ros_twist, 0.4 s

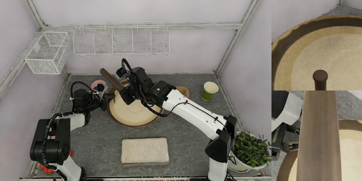R 349 101 299, 55 55 -63, 71 -71 0, 31. L 418 174 180, 60 -78 -18, -79 -62 2, 9. Camera -115 37 877, 63 1 -78, -1 -100 -2

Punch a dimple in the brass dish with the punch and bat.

right_twist: {linear: {x: -0.002, y: -0.004, z: -0.150}, angular: {x: -0.03, y: 0.02, z: 0.00}}
right_gripper: {position: 0.000}
left_twist: {linear: {x: 0.001, y: 0.003, z: -0.003}, angular: {x: 0.00, y: 0.02, z: 0.01}}
left_gripper: {position: 0.000}
